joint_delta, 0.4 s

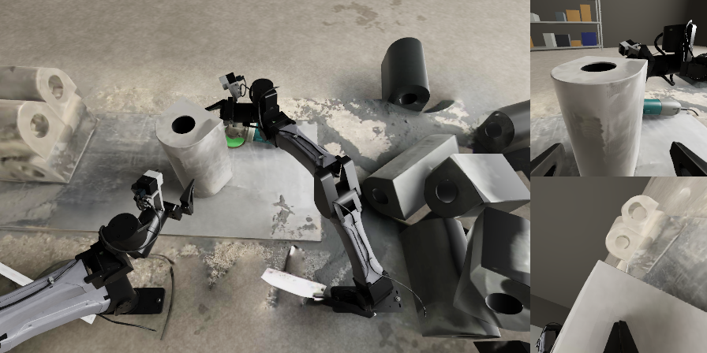R joints 33 140 126 11 -56 58, 472 124 282, 4 100 -3, 47 -4 -88, 0. L joints -55 39 25 13 -37 -1, 247 177 286, 96 -29 -1, -29 -96 -1, 92. Camera -107 -39 904, 51 -1 -86, -1 -100 1

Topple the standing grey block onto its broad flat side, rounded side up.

R521511509516468499500 L456624555569283474500
